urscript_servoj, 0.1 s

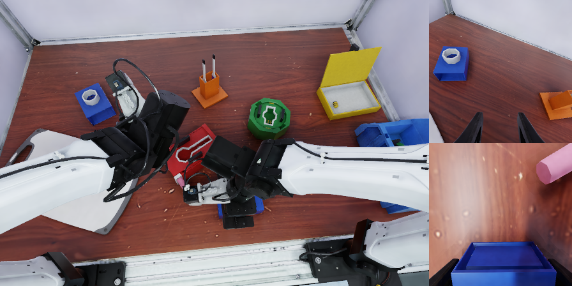R joints 56 92 50 -35 -8 -34, 146 -32 22, -1 26 -97, 100 3 0, 93. L joints -45 86 50 -10 -50 -52, 349 140 144, 85 23 -48, 35 -92 19, 40. Camera 10 11 617, 44 -5 -90, -9 -100 0
servoj([0.9839, 1.6141, 0.8729, -0.6115, -0.1395, -0.5910]) # right
rq_move(7) # right
servoj([-0.7775, 1.5077, 0.8666, -0.1781, -0.8663, -0.9033]) # left
rq_move(148) # left

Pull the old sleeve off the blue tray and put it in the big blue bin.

servoj([0.9847, 1.6151, 0.8688, -0.6115, -0.1378, -0.5872]) # right
rq_move(4) # right
